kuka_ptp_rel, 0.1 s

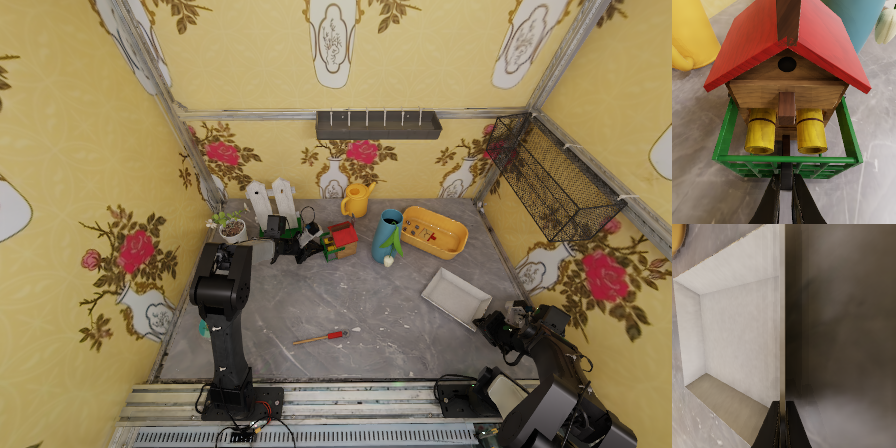R joints -45 58 20 -35 -34 10, 188 -362 34, 57 22 -79, -57 -59 -57, 3. L joints -7 121 72 -5 50 46, 455 124 53, 30 -80 -52, -94 -34 0, 7. Camera -59 61 802, 64 0 -77, -1 -100 -1

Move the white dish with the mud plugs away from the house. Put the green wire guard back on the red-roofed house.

R: PTP_REL {A1 -0.07, A2 0.88, A3 -0.41, A4 1.07, A5 -0.01, A6 -0.18}
R: GRIP(0.0)
L: GRIP(0.0)
